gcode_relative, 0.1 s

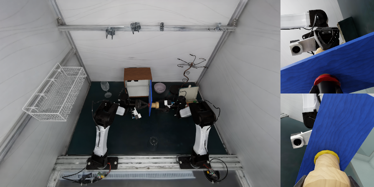R 374 -78 134, 4 100 0, 93 -4 37, 54. L 377 3 134, -6 -100 0, 42 -2 -91, 24. Camera -130 65 883, 64 -1 -77, -1 -100 1

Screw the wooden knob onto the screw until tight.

T1 G91 G1 X0.0 Y0.0 Z0.0 A0.4 B10.9 C0.1 S13.0
T2 G91 G1 X0.0 Y0.0 Z0.0 A0.0 B0.0 C0.0 S0.1
